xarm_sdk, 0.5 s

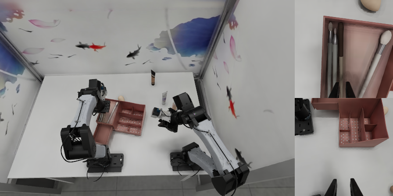R 136 -75 206, 14 63 -76, 98 -21 0, 21. L 257 242 122, 16 -2 -99, -9 -100 0, 11. Camera -191 -20 990, 52 1 -85, -2 -100 -2
right.set_servo_cartesian([136.3, -75.1, 206.3, 179.7, -40.2, 78.2])
right.set_gripper_position(192)
left.set_servo_cartesian([257.2, 242.0, 122.3, 179.7, -9.5, -4.8])
left.set_gripper_position(103)

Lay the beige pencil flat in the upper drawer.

right.set_gripper_position(195)
left.set_servo_cartesian([256.1, 242.2, 117.3, 179.6, -9.2, -4.5])
left.set_gripper_position(104)
